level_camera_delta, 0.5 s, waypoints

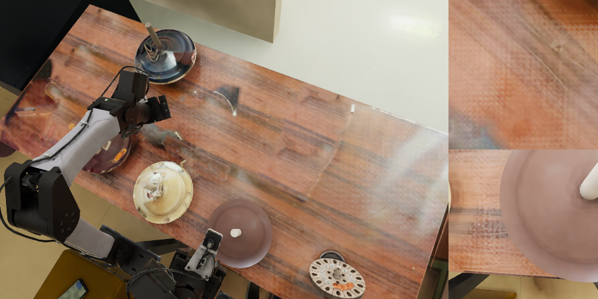R -135 690 -64, 5 90 44, 89 15 -42, 67. L -319 780 347, -4 92 39, 97 -5 24, 92. Camera 851, -12 96 27, 99 12 0

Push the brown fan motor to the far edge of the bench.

R515602465503513481499 L470469351486451469482
